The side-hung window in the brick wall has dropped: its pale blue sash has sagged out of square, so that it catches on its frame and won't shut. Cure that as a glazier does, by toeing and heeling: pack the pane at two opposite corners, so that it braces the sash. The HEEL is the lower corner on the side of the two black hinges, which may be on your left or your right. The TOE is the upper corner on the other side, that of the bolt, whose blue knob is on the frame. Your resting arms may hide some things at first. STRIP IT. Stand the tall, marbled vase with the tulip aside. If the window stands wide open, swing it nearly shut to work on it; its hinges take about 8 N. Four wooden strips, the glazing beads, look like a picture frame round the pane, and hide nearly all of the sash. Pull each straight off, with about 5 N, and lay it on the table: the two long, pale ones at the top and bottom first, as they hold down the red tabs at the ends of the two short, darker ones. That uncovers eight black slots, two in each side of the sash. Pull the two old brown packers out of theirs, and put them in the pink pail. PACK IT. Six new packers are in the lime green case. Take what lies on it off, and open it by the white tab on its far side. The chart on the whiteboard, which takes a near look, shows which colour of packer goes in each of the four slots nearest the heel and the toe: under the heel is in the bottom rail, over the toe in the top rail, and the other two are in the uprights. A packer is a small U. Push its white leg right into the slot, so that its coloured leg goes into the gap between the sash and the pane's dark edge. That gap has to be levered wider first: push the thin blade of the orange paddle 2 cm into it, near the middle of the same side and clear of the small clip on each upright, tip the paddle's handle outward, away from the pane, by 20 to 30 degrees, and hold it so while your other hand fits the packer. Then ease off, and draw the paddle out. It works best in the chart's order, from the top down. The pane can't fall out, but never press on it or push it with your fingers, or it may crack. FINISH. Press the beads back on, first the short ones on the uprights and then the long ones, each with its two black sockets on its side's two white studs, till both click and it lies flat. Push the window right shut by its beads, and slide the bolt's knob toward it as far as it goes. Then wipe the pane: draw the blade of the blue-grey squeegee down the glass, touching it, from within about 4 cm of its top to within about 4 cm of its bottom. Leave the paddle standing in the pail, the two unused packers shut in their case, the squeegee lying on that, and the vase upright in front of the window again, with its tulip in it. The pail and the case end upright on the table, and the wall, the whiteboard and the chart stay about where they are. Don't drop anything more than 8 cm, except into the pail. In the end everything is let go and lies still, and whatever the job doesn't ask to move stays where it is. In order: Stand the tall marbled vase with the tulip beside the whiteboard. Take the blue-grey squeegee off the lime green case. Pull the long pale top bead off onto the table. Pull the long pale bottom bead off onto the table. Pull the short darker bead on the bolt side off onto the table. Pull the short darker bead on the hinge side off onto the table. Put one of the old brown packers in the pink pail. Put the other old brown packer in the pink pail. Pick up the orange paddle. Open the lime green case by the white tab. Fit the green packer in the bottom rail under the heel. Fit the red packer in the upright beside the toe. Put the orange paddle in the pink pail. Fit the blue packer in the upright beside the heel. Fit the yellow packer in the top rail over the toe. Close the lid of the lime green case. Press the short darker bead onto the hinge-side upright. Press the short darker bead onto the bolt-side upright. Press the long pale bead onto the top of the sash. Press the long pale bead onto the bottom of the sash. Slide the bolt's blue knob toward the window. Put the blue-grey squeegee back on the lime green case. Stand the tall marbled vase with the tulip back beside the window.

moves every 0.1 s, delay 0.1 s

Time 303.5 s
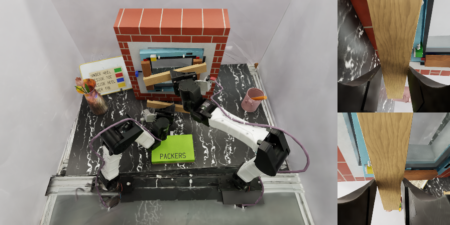C559 R506657393490514598517598487039 L502716389507513599514402512039

R495456518513507517490 L501472531513491486490
R500459516511504514490 L498475530509494489490
R501463514509502512490 L497477528507495492490
R503469513508501510490 L494481527505496494490
R503472508507500509490 L494485522504497495490
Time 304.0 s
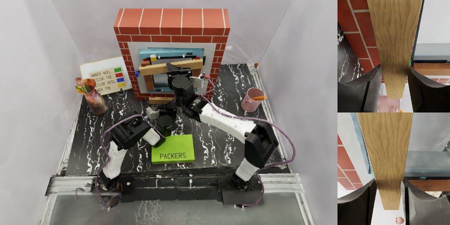C559 R503652400496507600509599494039 L505712396502503600504400503039

R500474505507499509490 L496488519503498496490
R498473504507498509490 L498490519503498497490
R498473506507498509490 L499491520503499497490
R498473508506498508490 L499491521503499497490
R498473507506498508490 L498491520502499497490
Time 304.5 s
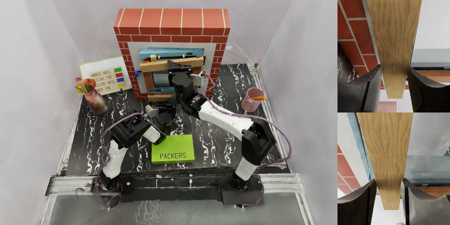C559 R504652404498506600508599494039 L504711400500501600502400501039

R498473503506498508490 L498491517502499497490
R498476500506497508490 L499491514502500498490
R498477498506497507490 L499493512
R498477498506497507490 L499494512
R499477498506498507490 L498493512
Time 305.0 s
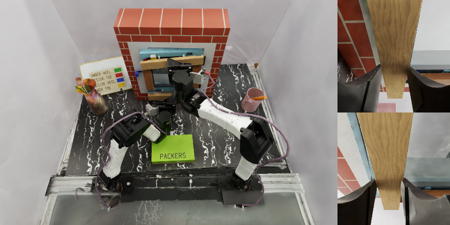C559 R504651405498506600507600495039 L504710401500501600501400501039

R499477498506498507490 L498493512
R499478498505498507490 L498494510
R499480498505498506490 L500497506
R499483498504498504490 L501501502
R500486498503499503490 L502502500
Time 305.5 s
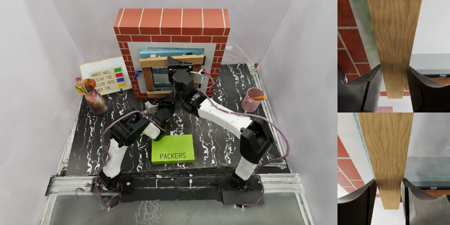C559 R504648406497502600503600498039 L503708404499499600500400499039

R501494498
R502499498
R502502498
R502502498
R501502498
R501502498
R501502498
R501502499
R501501499
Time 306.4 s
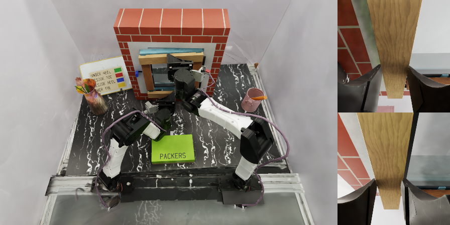C559 R503646406496500600500600500039 L503709404499500600500400500039

R502501499
hold
hold
hold
R499502500
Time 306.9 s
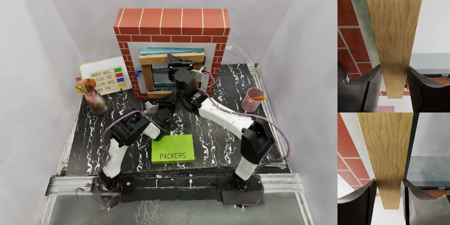C559 R504645405496500600501600500039 L503709404499500600500400500039

R499502500
R499502501
R498504501 L500497500
R497505502 L501495501500499499490
R495506502 L501493501
R494508503 L501491501
R493509503 L500493501
R492510503500499500490 L500493500
R491510503 L499492500
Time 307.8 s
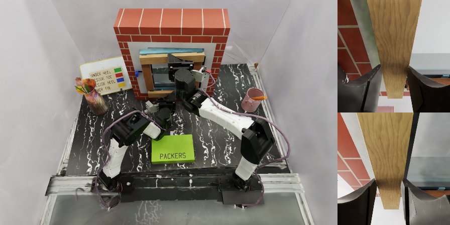C559 R504645405497500600501600500039 L504709405499500600501400500039

R492510504 L499491500
R492510504 L499491500
R492511504 L499491499
R492511504 L499490500
R492511504 L499491500
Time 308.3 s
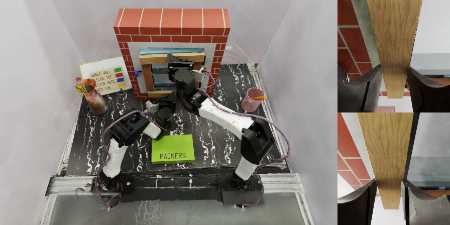C559 R504645405497500600500600500039 L504709405499501600501400501039

R492511503 L499494500
R494510503
R496507501
R499503500
hold
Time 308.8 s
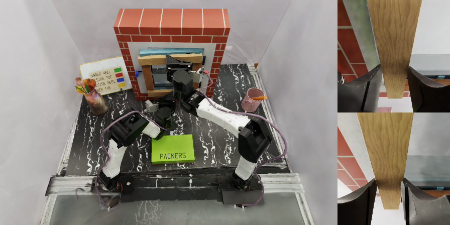C559 R502647406496500600500600500039 L504706405499500600499400500039

R500502500
R500503500
R500502500
hold
hold
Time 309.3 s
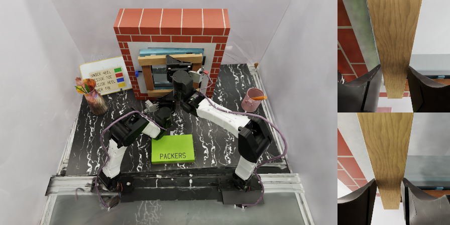C559 R502648406496500600501600500039 L504706405499500600499400500039

hold
R504500502500501499490 L497501502501499500490
R506500504 L495501503
R509500505500502500490 L493501504501498500490
R510500506500502500490 L492501505
R510500506 L489501506501497500490
R509499506 L487501508501497500490
R507499506 L488501507501497500490
R506499507 L491501505
R504499508 L495501504
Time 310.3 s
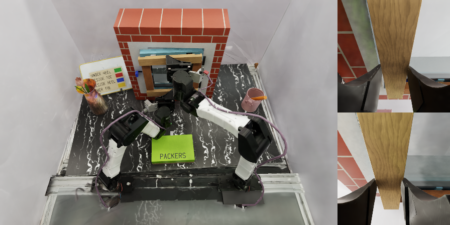C559 R502648406496500600501600500039 L502706406497500600499400499039

R503499508500501500490 L498501504501499500490
R503499508 L500501505
R503498508 L503502505501500500490
R503499508 L502502504
R503499508 L502501504
R503499508 L501501503
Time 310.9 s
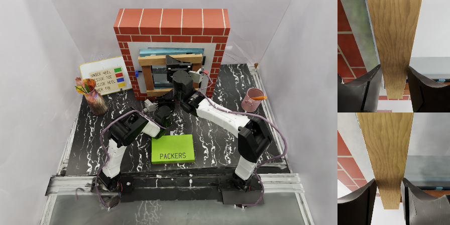C559 R502648406496500600501600500039 L502706407497500600500400500039

R503499507 L501501503
R503499507 L501501503
R503499507 L501501503
R503498507 L501501503
R503499507
R503498507
R503498507
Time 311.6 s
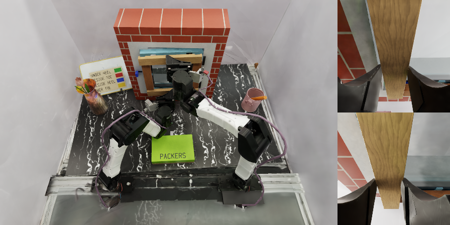C559 R502648406496500600501600500039 L503707407496499600499400499039

R503498507
R503499507
R503498507
R502497504
R501496501500500500490
R500495499
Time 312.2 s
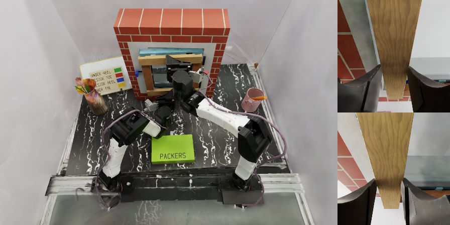C559 R502648406496500600501600500039 L503707407497498600499400498039

R500494497500499500490
R499493495
R498492492500498499490
R498492492
R498492493
R499492493
R498492493
R498492493
R498492493
R499492493
R500491494
R501491495
R501491496
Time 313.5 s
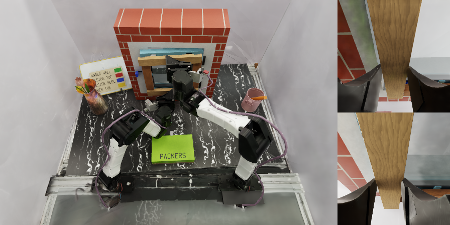C559 R502648406495501600502600499039 L503707407497498600499400498039

R501492497
R501493498
R502494499
R502495500
R501496500
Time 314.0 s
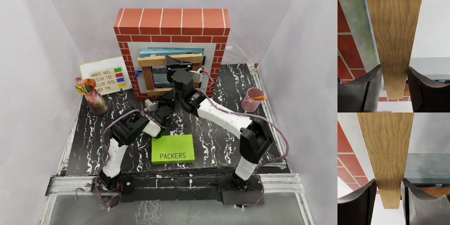C559 R502647405494501600503600499039 L503707407497498600499400498039

R501497500
R501497500
R501497500
R501497500
R501498501
R500499501
R500500501
hold
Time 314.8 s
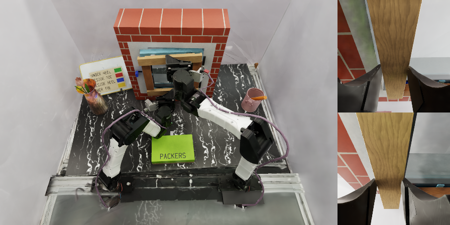C559 R502646405494500600502600500039 L503707407497498600499400498039

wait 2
R501502501
R501503502
R502505503500501500490
R502506503
R501506502
R500508502
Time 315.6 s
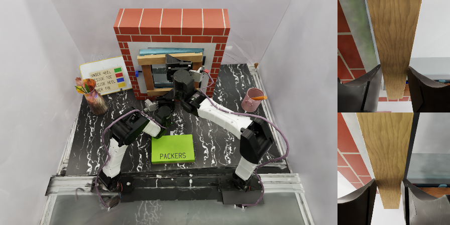C559 R502645405494499600500600501039 L503707407497498600499400498039

R500509502
R500510502
R501510503
R500510502
R500510502
R500510502
R500510502
R500509502
R500507502
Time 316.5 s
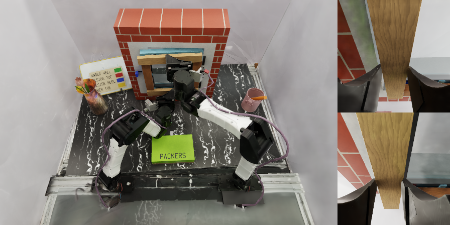C559 R502646405494499600500600501039 L503707407497498600499400498039

R500504502
R500504502
R500503502
R500503502
R500503502
R500503502
R500502501
hold
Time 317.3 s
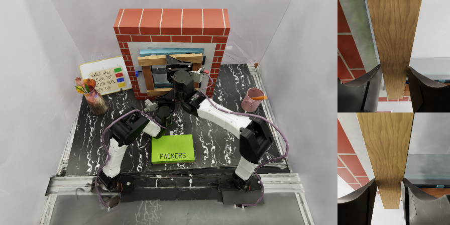C559 R502647405495500600501600500039 L503707407497498600499400498039

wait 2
R503500502
R506500504500501500490
R508500505
R508500505501502500490
R505500503
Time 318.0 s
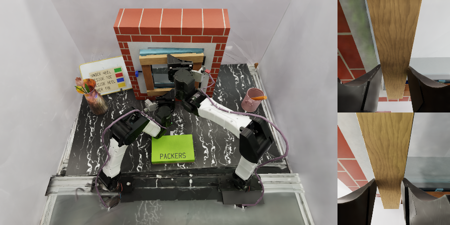C559 R503647407496500600501600500039 L503707407497498600499400498039

R505500503
R505499503
R503499503
R501500504500500500490
R500499505
R498499505
R498499505
R498499505
R498499505
R498499505
R498499505
R498499505
R499499505
R498499505
R498499505
R498499505
R499499505
R499499505
R498499505
R499501504
R500503502
R500503502
R499504502
R500503502
R500503502
R500503504
R500503506
R500503507
R500502508
R499502508
R500502508
R500502508
